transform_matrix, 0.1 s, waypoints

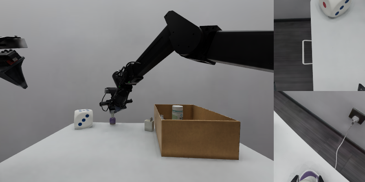R 542 120 68, 56 44 -71, 62 -79 0, 15. L 258 333 205, 70 -6 -71, -8 -100 0, 78. Camera -37 -12 194, 100 1 -3, 1 -100 -1
right matrix: 0.557 0.618 0.555 0.542 0.435 -0.786 0.438 0.120 0.708 -0.002 -0.707 0.068; gripper: 0.015
left matrix: 0.709 -0.078 0.701 0.258 -0.053 -0.997 -0.057 0.333 0.703 0.003 -0.711 0.205; gripper: 0.078

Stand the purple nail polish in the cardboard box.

right matrix: 0.556 0.615 0.559 0.537 0.434 -0.789 0.436 0.109 0.709 0.000 -0.705 0.121; gripper: 0.000
left matrix: 0.709 -0.076 0.702 0.257 -0.052 -0.997 -0.055 0.334 0.704 0.002 -0.710 0.205; gripper: 0.079
